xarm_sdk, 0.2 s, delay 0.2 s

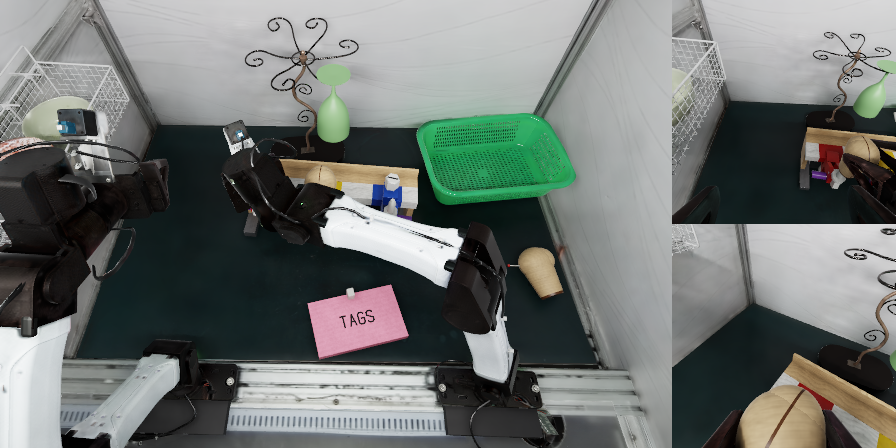R 328 180 308, 81 46 -36, 50 -86 3, 52. L 224 309 421, 93 1 -36, 3 -100 5, 85. Camera -153 -1 861, 54 1 -84, 2 -100 0
right.set_servo_cartesian([327.9, 180.4, 307.6, 174.7, -68.9, 35.2])
right.set_gripper_position(475)
left.set_servo_cartesian([224.2, 308.7, 421.4, 172.4, -68.7, 8.9])
left.set_gripper_position(780)

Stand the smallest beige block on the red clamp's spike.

right.set_servo_cartesian([327.3, 181.5, 300.7, 176.5, -69.8, 33.7])
right.set_gripper_position(410)
left.set_servo_cartesian([224.2, 308.7, 421.2, 172.4, -68.7, 8.8])
left.set_gripper_position(788)
